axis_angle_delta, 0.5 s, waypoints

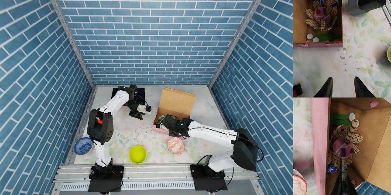R 252 -116 118, 56 -9 -82, 82 -11 57, 9. L 308 93 159, -17 -50 -85, -95 32 0, 37. Camera -135 77 889, 64 -2 -77, -1 -100 1

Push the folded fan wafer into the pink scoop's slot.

right position: 0.9 0.1 -0.6; rotation: -0.06 -0.59 -0.81 1.6; gripper: 0.0
left rotation: -0.44 0.80 0.40 0.1
